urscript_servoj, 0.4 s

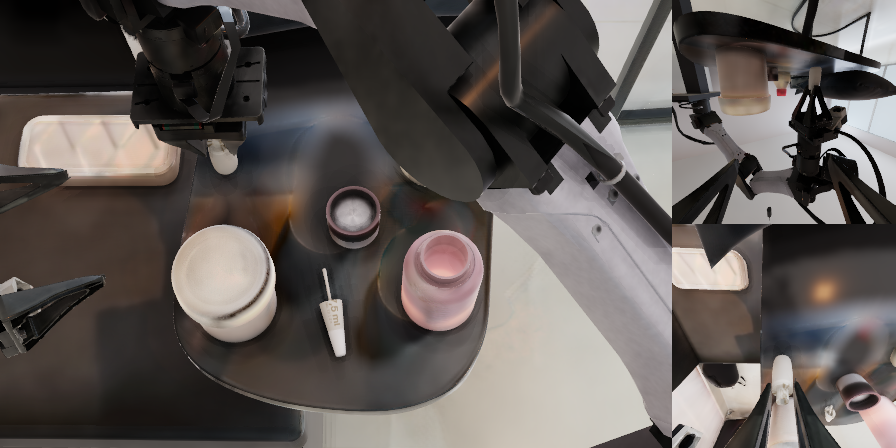R joints 32 141 111 -62 1 50, 395 12 665, -2 -1 -100, -31 -95 2, 20. L joints 14 131 68 -64 78 -53, 323 137 729, 11 -98 -17, 99 11 -1, 91. Camera -5 9 1328, 40 -9 -91, -32 -95 -5
servoj([0.5529, 2.4569, 1.9369, -1.0777, 0.0120, 0.8709]) # right
rq_move(198) # right
servoj([0.2435, 2.2910, 1.1859, -1.1121, 1.3651, -0.9245]) # left
rq_move(3) # left

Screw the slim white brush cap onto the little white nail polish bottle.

servoj([0.6500, 2.1815, 1.7495, -1.0898, -0.0503, 0.8632]) # right
rq_move(206) # right
rq_move(0) # left
